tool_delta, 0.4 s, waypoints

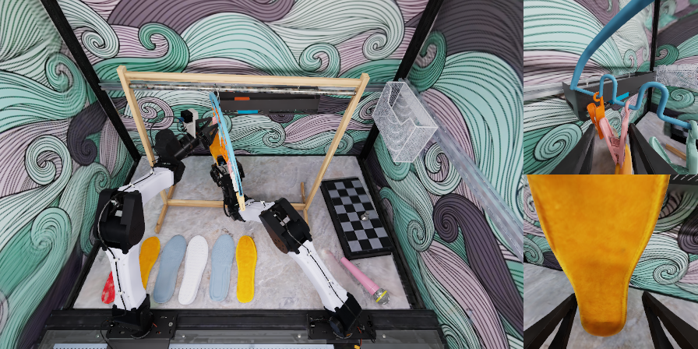R -147 730 689, -19 -3 98, 97 -14 18, 80. L -175 537 705, 68 -21 71, 73 5 -68, 42. Camera 880, 0 76 65, 100 0 0

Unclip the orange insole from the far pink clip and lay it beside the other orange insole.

R498499501501499499499 L492504503500498499501
